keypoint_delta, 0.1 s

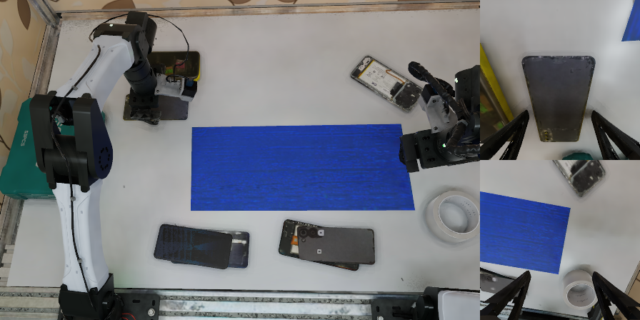R 316 727 293, -4 97 24, 99 0 16, 92. L -256 831 477, 0 100 0, -2 0 -100, 93. Camera 847, -6 93 37, 100 6 0

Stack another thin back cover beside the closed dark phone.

R500500500495500499504500501 L500496500500500503500501494
